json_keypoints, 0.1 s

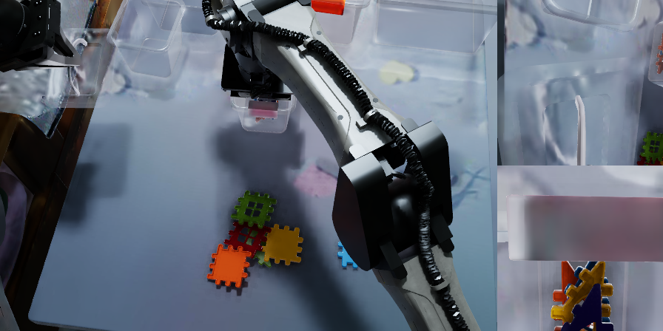R 505 22 48, 29 -4 -96, -9 -100 2, 35. L 463 266 173, 22 -40 -89, -2 -91 41, 5. Camera 22 6 726, 46 5 -88, 3 -100 -4
{"right": {"points": [469.9, 27.3, 163.1, 507.1, 49.7, 47.9, 502.1, -5.0, 48.8]}, "left": {"points": [436.6, 314.3, 279.9, 463.0, 254.3, 178.6, 463.5, 277.5, 168.2]}}

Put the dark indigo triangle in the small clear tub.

{"right": {"points": [465.8, 27.1, 178.0, 506.5, 56.0, 63.9, 500.6, -9.8, 64.3]}, "left": {"points": [436.6, 314.3, 280.1, 463.1, 256.8, 177.7, 463.5, 275.0, 169.5]}}
